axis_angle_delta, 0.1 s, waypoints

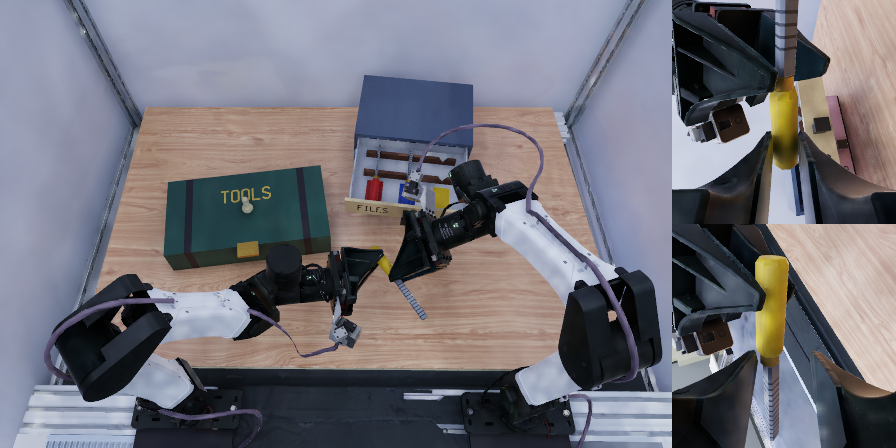R 205 -85 182, -13 84 -52, 36 -45 -82, 41. L 226 -42 185, 18 -98 -12, -8 11 -99, 18. Camera -176 13 974, 52 2 -85, 1 -100 -1

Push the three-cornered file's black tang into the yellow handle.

right position: -0.2 -0.3 0.0; rotation: -0.31 0.92 -0.24 2.1; gripper: 4.0
left position: 1.5 1.0 -0.7; rotation: 0.35 0.17 0.92 5.3; gripper: 0.0
